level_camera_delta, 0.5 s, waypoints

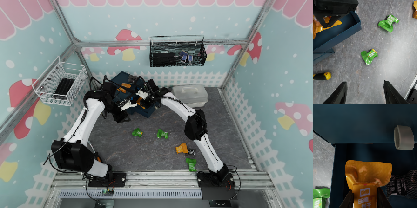R -95 714 582, -54 77 33, 53 1 85, 30. L -173 641 427, 39 90 18, 44 -1 -90, 57. Camera 859, 0 78 63, 100 0 0

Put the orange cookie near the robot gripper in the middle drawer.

R495529500499500497470 L500500500500500500501
